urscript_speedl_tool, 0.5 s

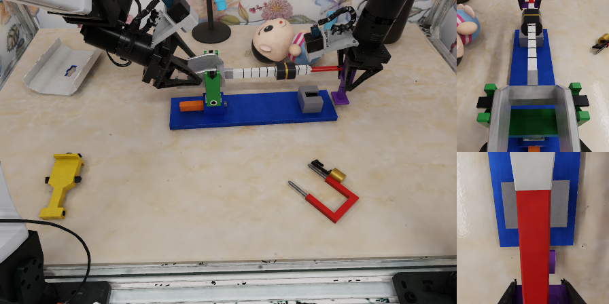R 241 405 526, -13 99 0, -4 0 100, 40. L -68 366 503, 86 51 6, 6 0 -100, 56. Camera 481, 0 77 63, 100 1 0

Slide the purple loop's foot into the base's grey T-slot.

speedl(in_tool([0.001, 0.001, 0.000, 0.00, 0.01, 0.01]), a=5) # right
rq_move(187) # right
speedl(in_tool([0.000, 0.000, 0.000, 0.00, 0.00, 0.00]), a=5) # left
rq_move(143) # left
